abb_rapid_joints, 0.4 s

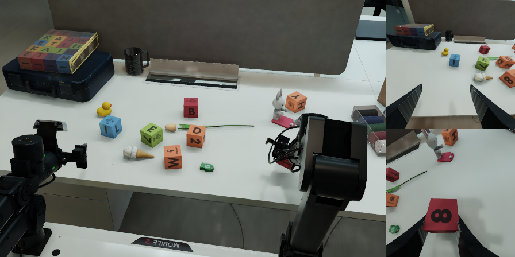R joints -5 74 31 2 -11 16, 347 -293 69, 72 14 -68, -13 -94 -33, 43. L joints -2 4 1 -12 1 -1, 238 300 106, 96 -1 -28, 0 -100 3, 88. Camera -461 -166 762, 78 14 -61, 17 -98 0
T_ROB_R: MoveAbsJ [-5.2,73.6,31.1,1.7,-10.6,16.2], vmax, fine, tool0;
T_ROB_R: g_MoveTo 43.2;
T_ROB_L: MoveAbsJ [-1.5,3.9,1.3,-11.9,0.7,-1.5], vmax, fine, tool0;
T_ROB_L: g_MoveTo 87.8;

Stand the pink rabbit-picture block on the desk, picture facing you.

T_ROB_R: MoveAbsJ [-8.6,82.4,9.8,49.7,-6.3,-3.1], vmax, fine, tool0;
T_ROB_R: g_MoveTo 28.3;
